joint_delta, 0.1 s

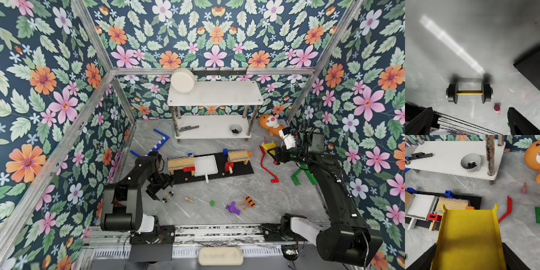R joints -9 64 59 -44 -30 -12, 311 -276 242, 64 38 -67, 32 -92 -22, 68. L joints 0 83 46 -62 13 -48, 185 270 60, -16 -21 -97, 75 -66 2, 86. Camera -125 84 908, 63 -1 -78, -2 -100 0

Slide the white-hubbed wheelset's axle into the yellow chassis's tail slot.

R556482446638470567484 L500500500500500500502
